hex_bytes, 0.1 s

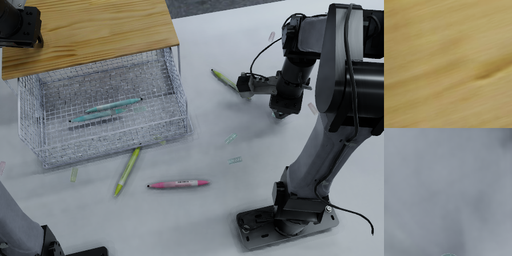R 213 683 436, 1 100 -3, 28 3 96, 14. L -329 504 493, 2 93 37, 100 1 -7, 27. Camera 703, 0 87 50, 100 0 0

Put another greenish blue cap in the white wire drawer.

800800800800800800FFF800800800800800800B3E
